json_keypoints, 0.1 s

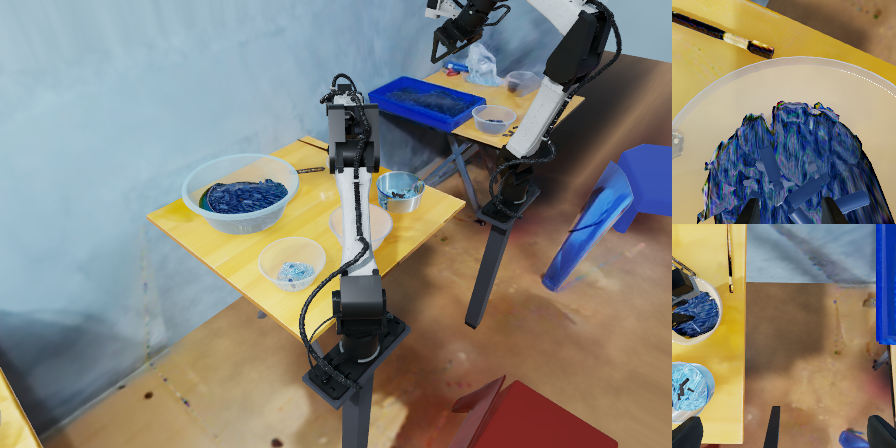R 274 -350 328, 50 1 -87, 2 -100 0, 94. L 399 -132 51, 21 -38 -90, -90 -44 -3, 35. Camera -280 681 676, 52 -58 -62, -74 -67 0
{"right": {"points": [213.8, -350.8, 432.1, 272.7, -293.1, 327.9, 274.7, -407.1, 328.3]}, "left": {"points": [373.2, -85.9, 159.2, 374.0, -143.7, 50.6, 423.1, -119.8, 51.9]}}

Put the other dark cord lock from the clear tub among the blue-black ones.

{"right": {"points": [213.7, -350.7, 432.1, 272.6, -293.1, 327.9, 274.6, -407.0, 328.3]}, "left": {"points": [359.0, -56.7, 224.8, 360.9, -111.6, 114.8, 407.5, -85.6, 115.6]}}
